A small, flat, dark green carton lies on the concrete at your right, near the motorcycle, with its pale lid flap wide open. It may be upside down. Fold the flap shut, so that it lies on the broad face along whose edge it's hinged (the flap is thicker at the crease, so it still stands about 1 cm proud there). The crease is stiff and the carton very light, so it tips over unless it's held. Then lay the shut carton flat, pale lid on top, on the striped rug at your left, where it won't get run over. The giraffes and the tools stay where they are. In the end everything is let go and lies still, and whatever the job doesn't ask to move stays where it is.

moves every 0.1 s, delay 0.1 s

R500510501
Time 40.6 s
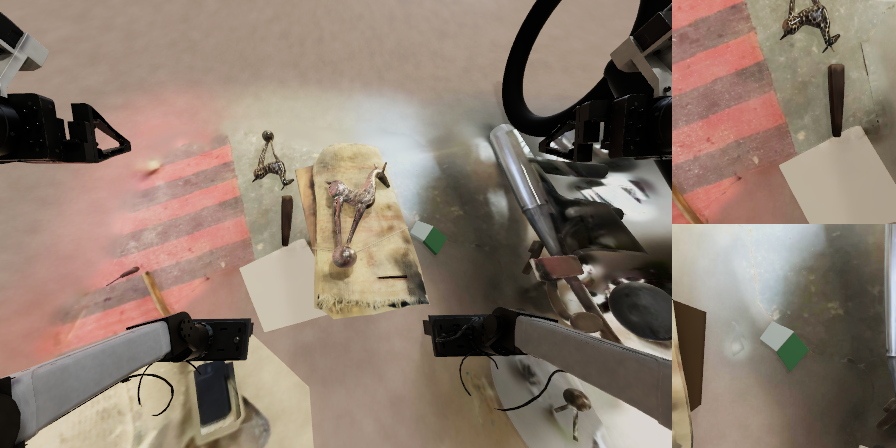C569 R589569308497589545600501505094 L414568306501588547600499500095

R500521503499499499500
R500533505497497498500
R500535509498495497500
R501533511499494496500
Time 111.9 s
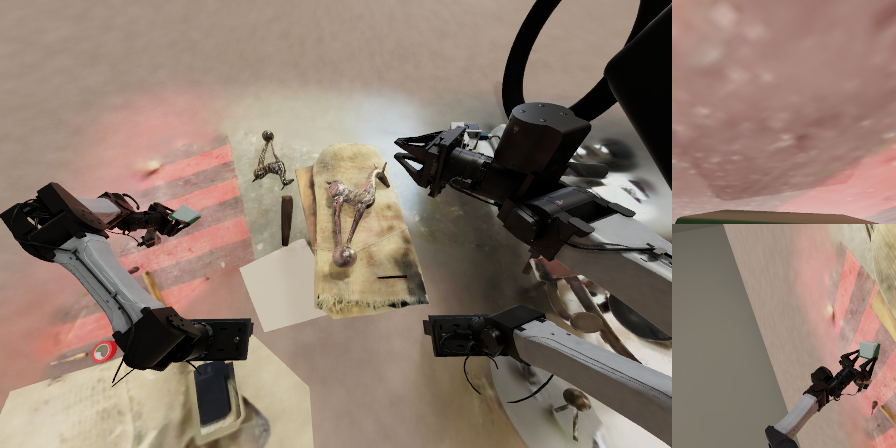C569 R528586320427533560514593466027 L353707333525588540422494562075

L519517469488499490500
L519517468488499490500
L519517468488499490500
L519517468488500490500
L519517468488499490500
L519517468488499490500
L519518468487499490500
L520518468487499490500
L520518468487499490500
L520518467487499490500
L520518467487500490500
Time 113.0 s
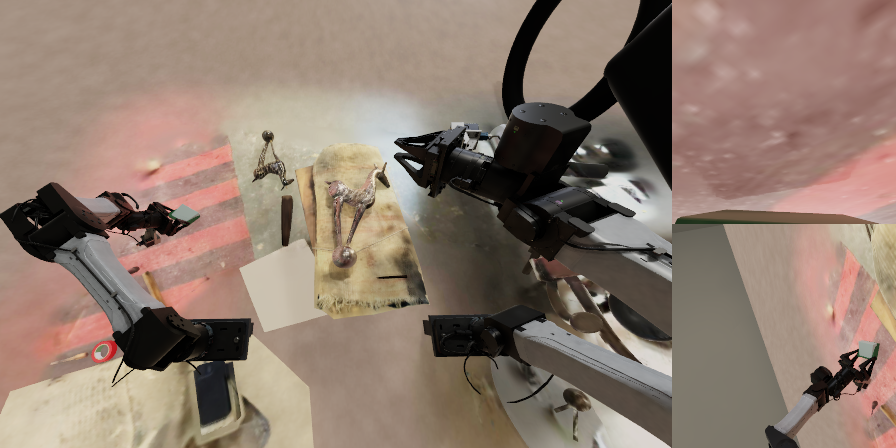C569 R528586320427533560514593466027 L352707334524588541422493562075

L520518467487500490500
L520518467487499490500
L521518466487499490500
L521518466487499490500
L521518466487499490520
L521518466487499490520
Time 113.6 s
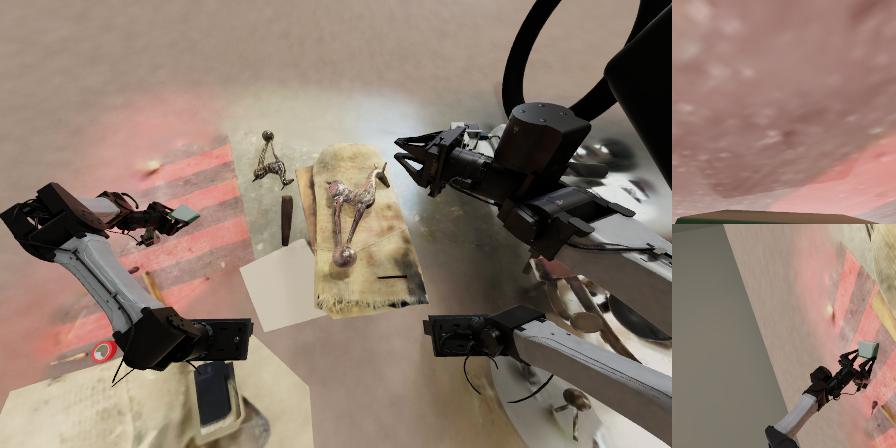C569 R528586320427533560514593466027 L352707334524588541422493562078

L522518466487500489512
L522518466487500489500
L520515470488500490500
L517510476490500492500
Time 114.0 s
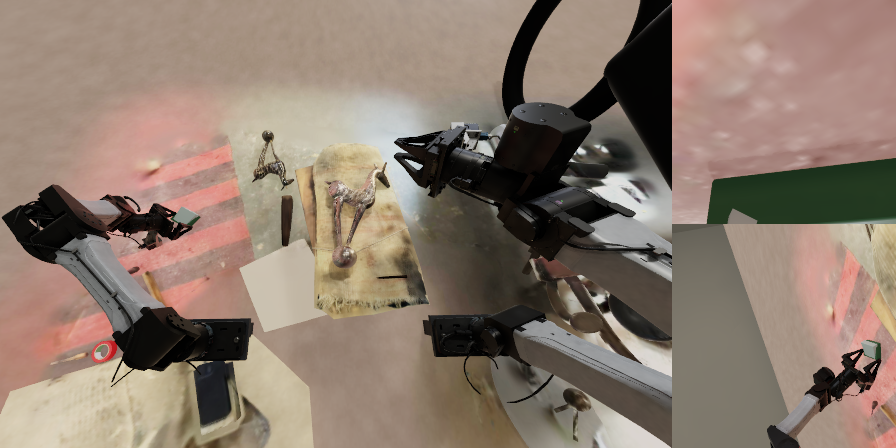C569 R528586320427533560514593466027 L353709331526588539421496562093

L514502474490499492500
L512495472490499492500
L509487470490499492500
L506478468489499493500
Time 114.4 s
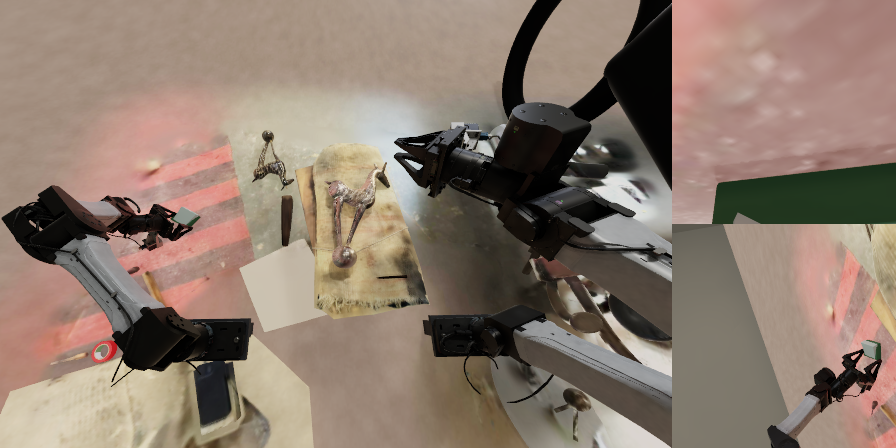C569 R528586320427533560514593466027 L354709331527588540421496562093

L502464468489499494500
L497451471490500495500
L493440476492501496500
L491435480494502498500
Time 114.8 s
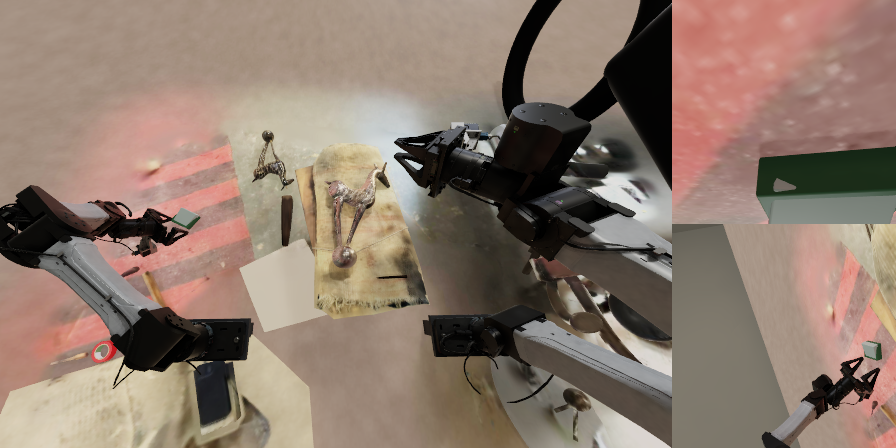C569 R528586320427533560514593466027 L353702324530588536420502560093

L497443480494502497500
L503455479493502496500
L509473480492501495500
L512484481491501494500
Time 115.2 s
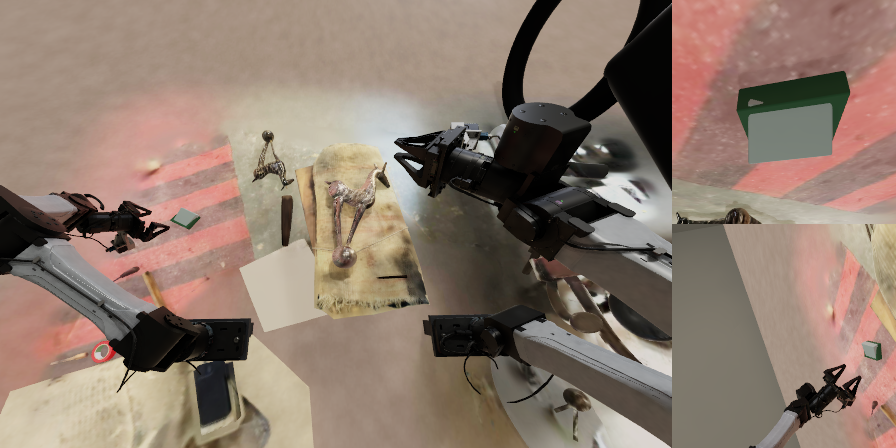C569 R528586320427533560514593466027 L348687324527588538421498561093

L513489482491501494500
L510489484492501495500
L508489486493501496500
L507489487493501496500
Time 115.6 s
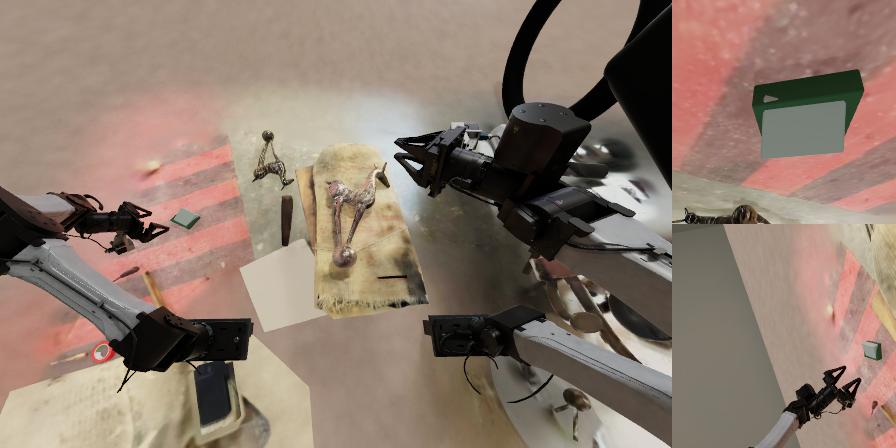C569 R528586320427533560514593466027 L349686322529588537421501561093

L507489487493501496500
L507489488494500497500
L506489488494500497500
L506489488494500497500
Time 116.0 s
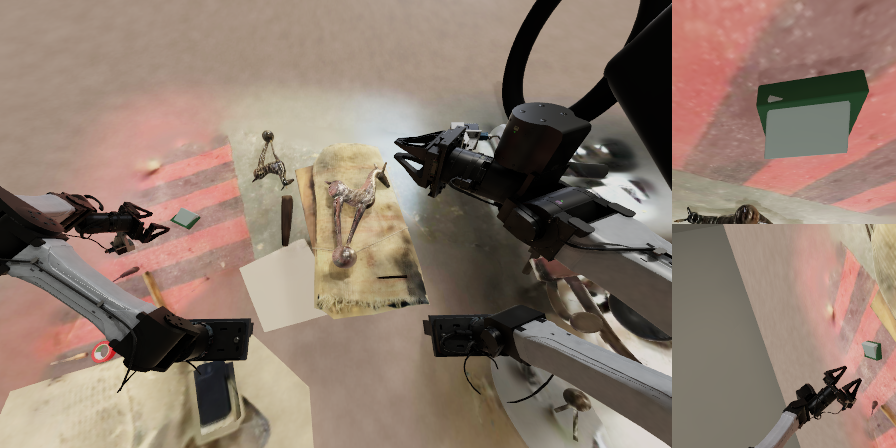C569 R528586320427533560514593466027 L349686322530588536421502561093

L506489489494500497500
L506489489494500497500
L505489489494500497500
L505489489494500497500
L505489489494500497500
L505489489494500497500
L505489489494501497500
L505489489495500497500
L504489492496500498500
L503490493497500498500
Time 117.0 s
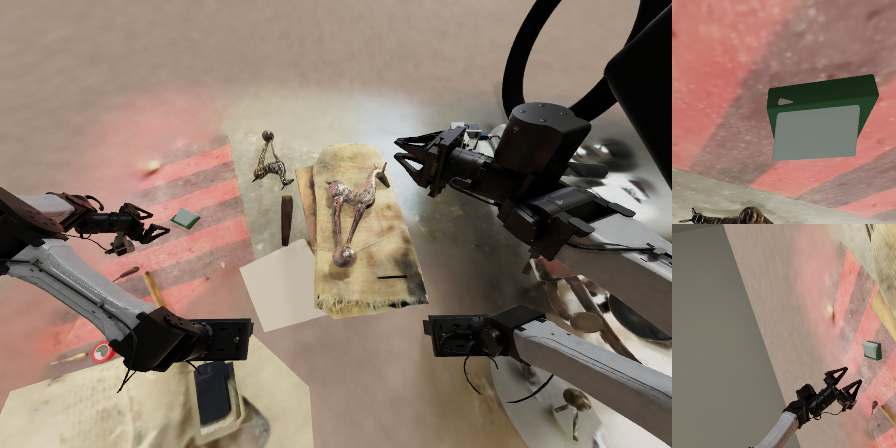C569 R528586320427533560514593466027 L350686320531589534421504561093

L504491493496500498500
L505493493496500497500
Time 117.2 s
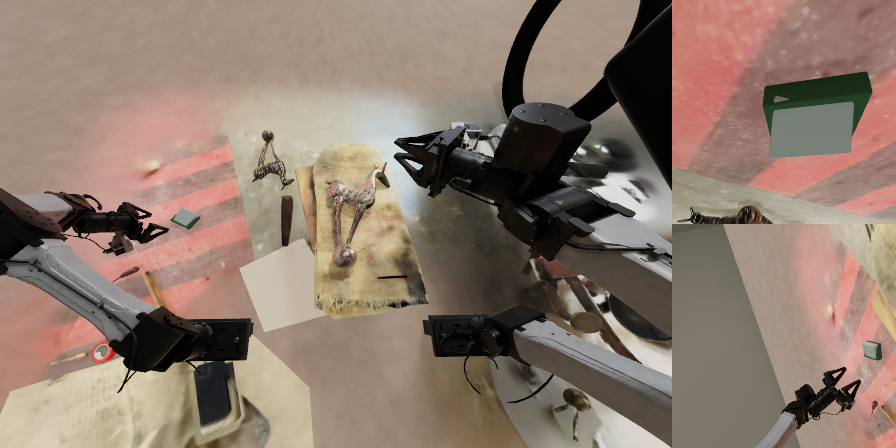C569 R528586320427533560514593466027 L349685321530589534421503561093

done
